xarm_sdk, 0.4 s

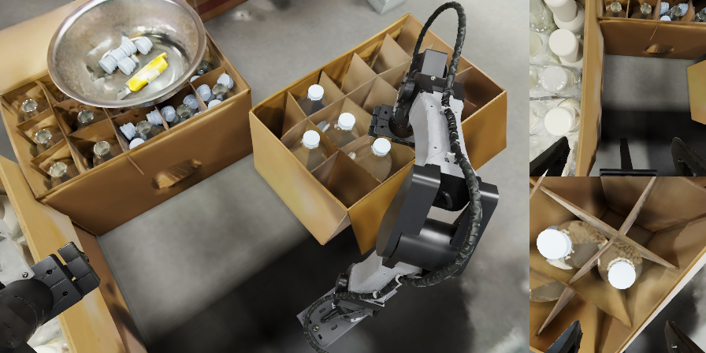R 230 -454 432, 16 -21 -96, -77 -63 1, 73. L 274 215 626, 48 -1 -87, 2 -100 2, 93. Camera 58 6 1127, 33 -22 -92, -56 -83 0
right.set_servo_cartesian([230.2, -454.4, 432.4, 179.3, -15.6, -50.5])
right.set_gripper_position(669)
left.set_servo_cartesian([274.1, 214.9, 626.1, 178.8, -29.0, 1.6])
left.set_gripper_position(847)

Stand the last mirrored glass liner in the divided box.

finish()
